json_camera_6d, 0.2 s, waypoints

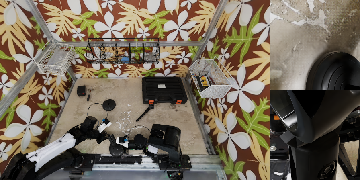R -129 345 741, -98 7 17, 5 -79 61, 15. L -176 320 803, 71 37 59, 56 21 -80, 0. Camera 889, -2 -62 -79
{"right": {"position": [-0.129, 0.345, 0.741], "rotation": [-0.175, -0.611, -0.772, 0.046, -0.788, 0.613], "gripper": 0.015}, "left": {"position": [-0.176, 0.320, 0.803], "rotation": [0.422, -0.905, 0.062, 0.561, 0.207, -0.801], "gripper": 0.000}}

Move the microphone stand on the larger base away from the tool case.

{"right": {"position": [-0.129, 0.347, 0.740], "rotation": [-0.176, -0.607, -0.775, 0.042, -0.791, 0.611], "gripper": 0.000}, "left": {"position": [-0.184, 0.303, 0.802], "rotation": [0.381, -0.919, 0.106, 0.584, 0.150, -0.798], "gripper": 0.000}}
